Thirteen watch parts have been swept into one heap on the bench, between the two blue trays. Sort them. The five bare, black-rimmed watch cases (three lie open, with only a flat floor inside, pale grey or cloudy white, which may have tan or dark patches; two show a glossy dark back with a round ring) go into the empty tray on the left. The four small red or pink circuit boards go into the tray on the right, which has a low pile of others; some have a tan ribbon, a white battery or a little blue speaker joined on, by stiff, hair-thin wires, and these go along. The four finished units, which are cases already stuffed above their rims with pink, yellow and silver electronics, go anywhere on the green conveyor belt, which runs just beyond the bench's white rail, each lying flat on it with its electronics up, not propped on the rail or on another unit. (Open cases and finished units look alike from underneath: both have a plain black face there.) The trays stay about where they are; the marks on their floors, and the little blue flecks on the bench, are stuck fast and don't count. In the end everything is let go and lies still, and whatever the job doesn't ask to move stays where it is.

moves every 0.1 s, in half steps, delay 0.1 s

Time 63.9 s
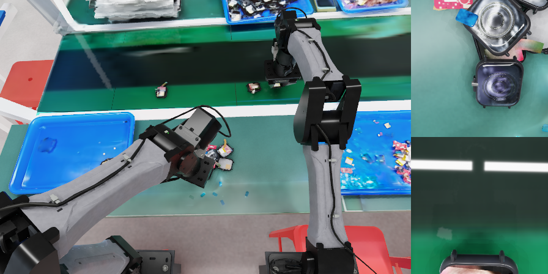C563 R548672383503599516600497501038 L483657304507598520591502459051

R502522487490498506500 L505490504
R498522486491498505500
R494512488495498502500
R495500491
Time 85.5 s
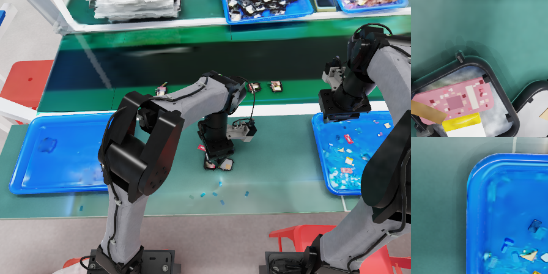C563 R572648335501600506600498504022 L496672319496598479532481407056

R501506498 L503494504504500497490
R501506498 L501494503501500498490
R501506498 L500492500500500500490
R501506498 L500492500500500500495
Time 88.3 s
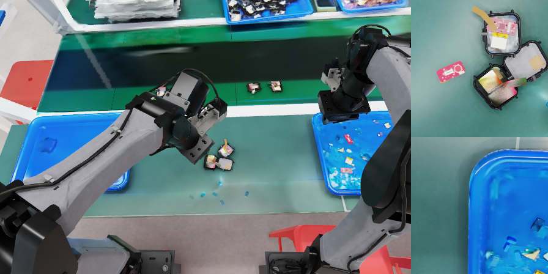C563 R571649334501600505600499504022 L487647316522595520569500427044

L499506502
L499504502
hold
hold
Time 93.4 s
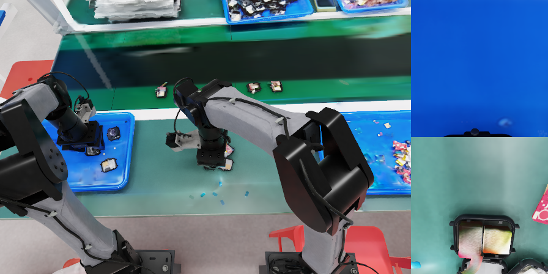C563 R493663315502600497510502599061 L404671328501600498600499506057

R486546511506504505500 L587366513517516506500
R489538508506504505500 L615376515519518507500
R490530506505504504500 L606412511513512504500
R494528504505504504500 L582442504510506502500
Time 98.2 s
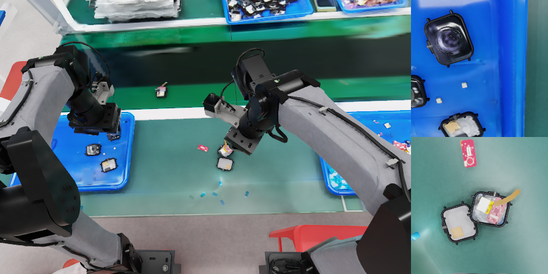C563 R509644319474596514553502585044 L424648329498600505600502496057

R574530591496532494500
R587534615495540491500
R595532627500542491500
R598530633502544490500 L524502500496492498505
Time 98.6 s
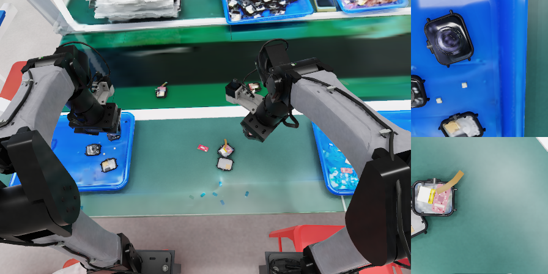C563 R521649331478597514568505573044 L424648329498600505600502496057

R603532633504544487500 L547504500494486495505
R605534637505546485500 L590508501488470492500
R607534638505546485500 L621508498484458488500
R612536637505548485500 L645506494477444487500
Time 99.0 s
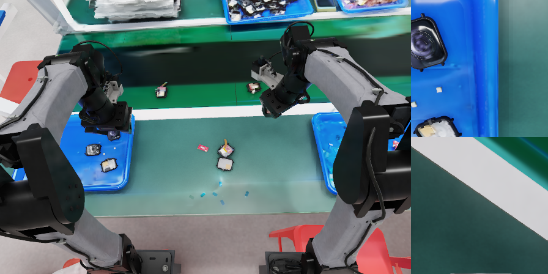C563 R537653349484597517583504555044 L433650331499600503600501501062

R614538632504550487500 L657504491474436485500
R613542625502550486500 L661504488472428484500
R611544615500550487500 L663504484468426485500
R598554596497544488500 L662504480465424485500
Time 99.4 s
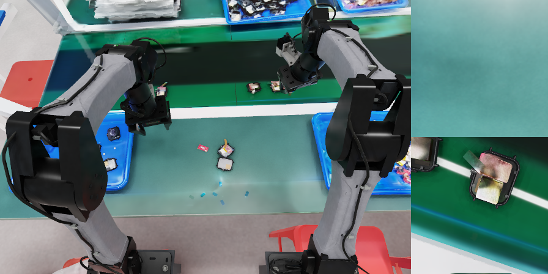C563 R554657372492597524594500533044 L458653332504600494597497523062

R587564577497538488500 L662504480461424488500
R564576546494526488500 L646504477462428491500
R545584526494516490500 L629504475461434493500
R529574514494508490500 L595502472467446495500
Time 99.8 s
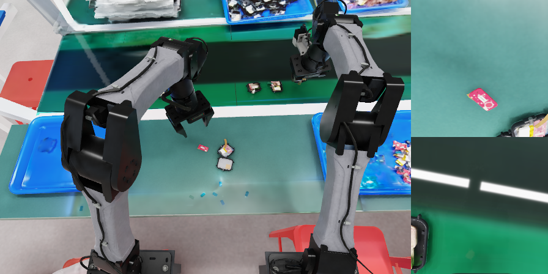C563 R564663384497596527598498517044 L481655333511598486588497547062

R521562512498506490500 L569498475470456497500
R519544516501504489500 L537494473476470500500
R519536516502504490500 L516490476480480499500
R520530518502504490500 L502490477485486499500
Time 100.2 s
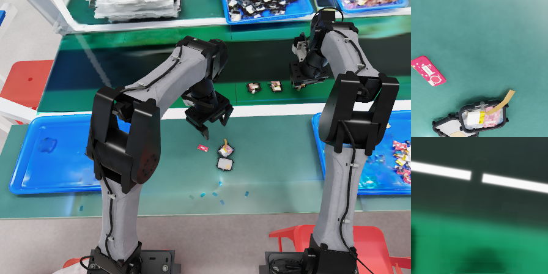C563 R565670382497597522599499515044 L495658333517596479576501565062

R518532518502504490500 L500490478485492499500
R519530516502504490500 L500490478487494498500
R519530516502502490500 L499490479487496498500
R517528515502502492500 L500492482489496499500
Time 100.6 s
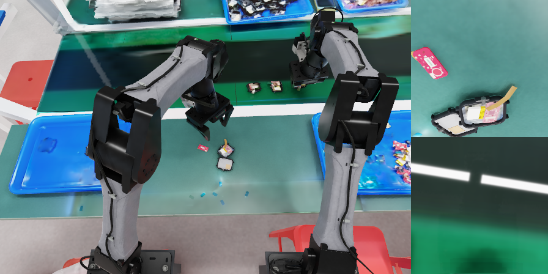C563 R566671383498597523599498515044 L495657331517596477574503568062

R514520509501502494500 L499494488494498499500
R508506506 L499496493
R505492507
R505492507
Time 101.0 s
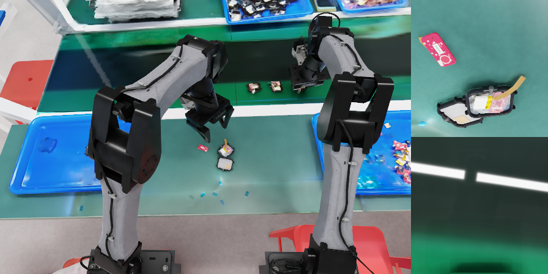C563 R567675384501598522599496514044 L495656330518595474573505568062

R504492506
R499494502
R497494501
R497494501
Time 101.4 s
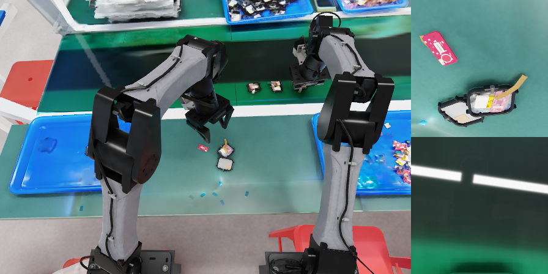C563 R568675384502597523599494513044 L495656329518595474573505568062

R497494501
R497494501
R497494501
R496496498
R496498498
R496498498
R496500498
R497498496
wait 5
R499500497498500499514 L510518498
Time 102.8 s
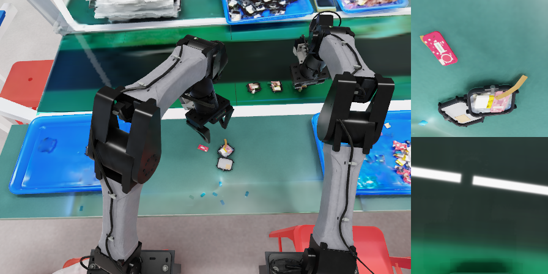C563 R568674385503597524599494513044 L495656329518595474573505568062

R499500497498500499514 L520536494
R497474492498500499510 L528556491503500499500
R497448488 L537564493506500496500
R501414452493502501500 L535562497506498496500
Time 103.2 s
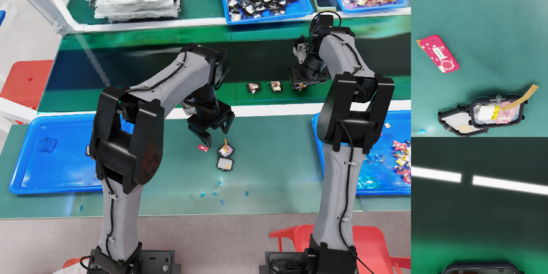C563 R568674384502597523599494513057 L496662327517595472573507568062

R503384415490504502500 L531554504506498496500
R507376370485506504500 L526542510506498496500
R513386338481510502500 L521538508504498495500
R516416337479510503500 L517536501
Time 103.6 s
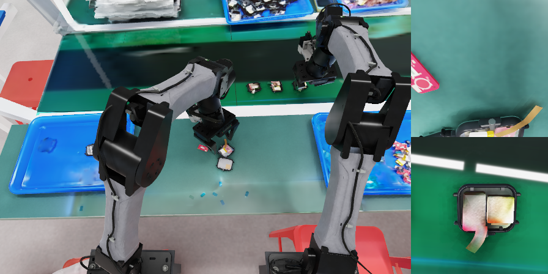C563 R568661372502598518599496513057 L499668326518595475573504568062

R515446343477510502500 L514534498
R509468378479506503500 L513528500
R505478401481504502500 L514526498
R502484439488502501500 L512522499
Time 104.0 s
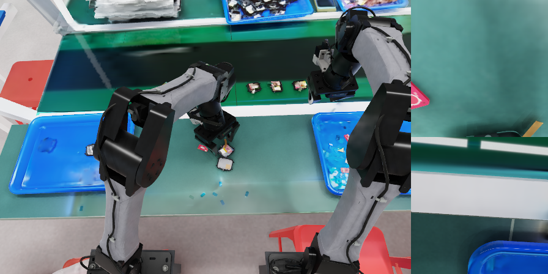C563 R571651352501600509600498508057 L500670326519595476573503568062

R499490460493500501500 L512520497
R500492473 L511520496
R500492478 L511518496
R501490479 L511518496
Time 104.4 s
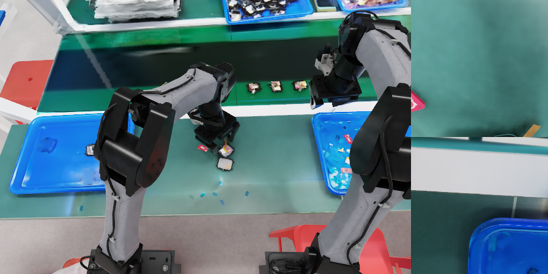C563 R571651348500600507600499507057 L500671326519595477573502569062

R501490480 L511518496
R500490482 L508514497
R500494487 L507508499
R499498493
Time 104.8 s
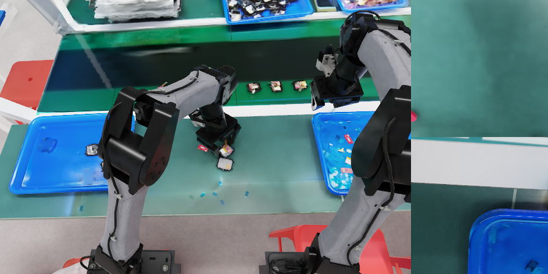C563 R571650346500600506600499507057 L501673326518595475573504568062

R500502496
hold
hold
L500500500500500500495
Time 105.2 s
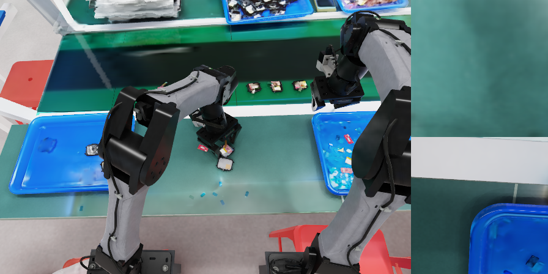C563 R571649345500600506600499507057 L501673326519595475573503569062

L500500500499500502495
L500500500499500502490
L499500502500500500490
L497498501500500500490
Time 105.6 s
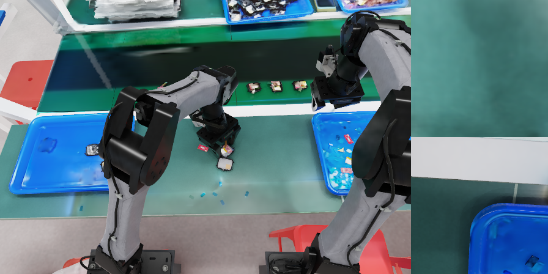C563 R571649345500600506600499507057 L501673326519595475573503569052

L497498501499500502490
L497498501499500502490
L497498501499500502490
L497498501502500501495
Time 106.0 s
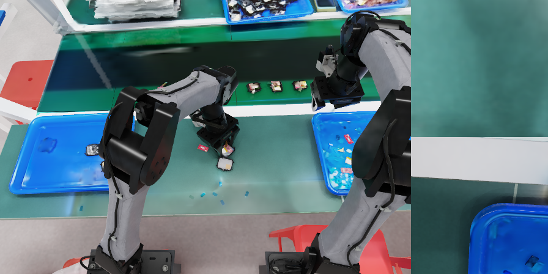C563 R571649345500600506600499507057 L501673326519595475573503569044

L497498501502500501495
L496488503502500501495
L496478503502500501505
L494456504503500504500
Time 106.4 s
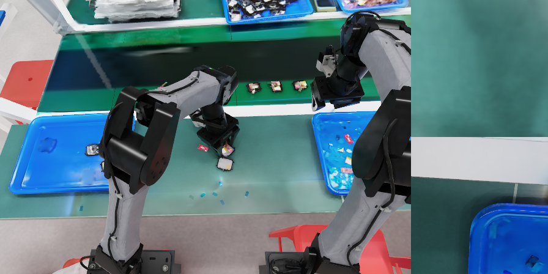C563 R571649345500600506600499507057 L501673326519595475573503569044

L492434503508502506500
L489414490523504517500
L487400476537506529500
L488380456554508539500
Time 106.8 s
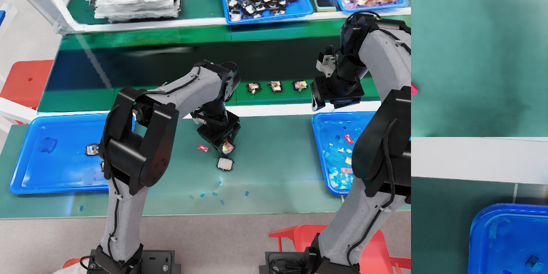C563 R571649345500600506600499507057 L502668325515596477573504568044

L483376443562508547500
L473394445561504549500
L465414457556500549500
L457438475546496542500
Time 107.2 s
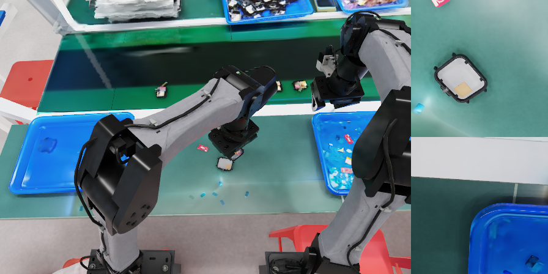C563 R571649345500600506600499507057 L506651315497600503579501561044

L455448487539494534500
L455458501529492523500
L462464506524494516500
L465468508518496509500
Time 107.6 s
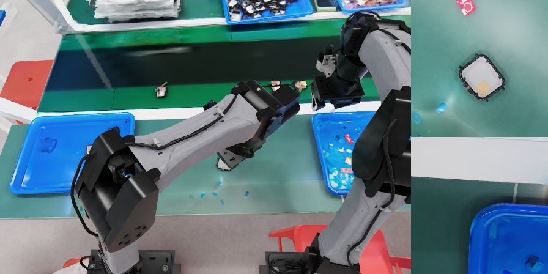C563 R571649345500600506600499507057 L504647311483597515579504561044

L472470507515498505500
L476470504513498504500
L478470505512498503500
L480474504510498502500
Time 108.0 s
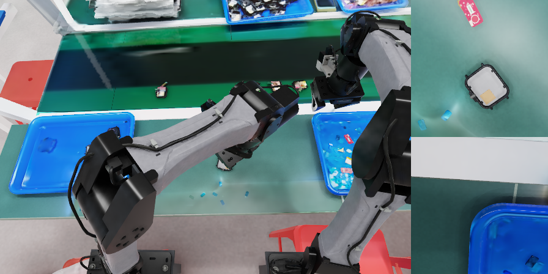C563 R571649345500600506600499507057 L503646311481596518578504562044

L488486503508500502500
L493496501
hold
L504502502
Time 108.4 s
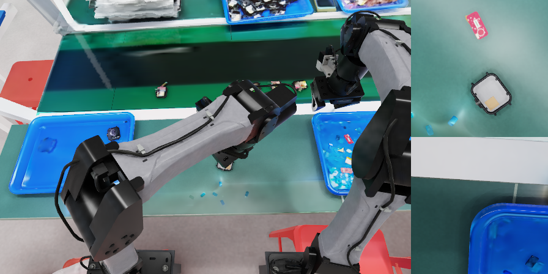C563 R571649345500600506600499507057 L500643312479595522578502563044

L504502500
L504502500
L504502500
L504502502
L504502502
L504502502
hold
L504502502
R520500490500510500500
R541498480501518498500
R579492460501536498500 L516502503495510496500
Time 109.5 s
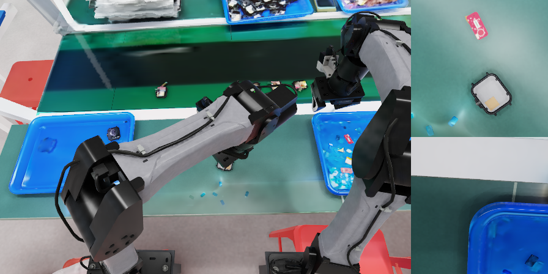C563 R571650345500600505600499507057 L500643312479595523578502563044

R606482451506548496500 L531504506492522494500
R627468443512560494500 L557506510488544488500
R637460441515564492500 L584506514483562481500
R638460442516566490500 L609510519483578476500
